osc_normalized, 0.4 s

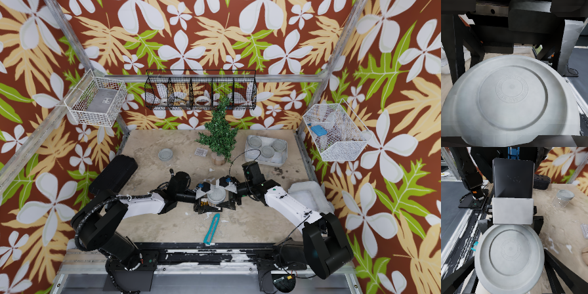R 221 -50 162, 2 88 -48, 100 -1 1, 89. L 216 -33 122, 0 -93 -36, -100 -1 1, 75. Camera -119 -57 906, 63 0 -78, -1 -100 0

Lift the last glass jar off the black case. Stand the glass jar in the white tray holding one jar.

[-0.001, -0.001, -0.002, 0.002, 0.005, -0.003, -0.96, 0.000, 0.000, 0.000, 0.000, 0.000, 0.000, -0.33]
